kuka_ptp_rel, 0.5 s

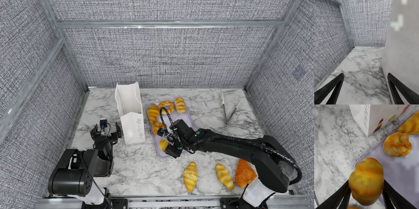R joints 49 97 60 -22 -7 -13, 255 16 86, 25 46 -85, 89 -45 1, 60. L joints -1 88 9 71 -13 3, 356 333 134, 97 20 -14, 19 -98 -8, 93. Camera -111 75 880, 63 0 -78, -1 -100 0

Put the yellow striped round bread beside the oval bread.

R: PTP_REL {A1 16.83, A2 -6.57, A3 -18.72, A4 12.26, A5 11.13, A6 19.40}
R: GRIP(56.7)
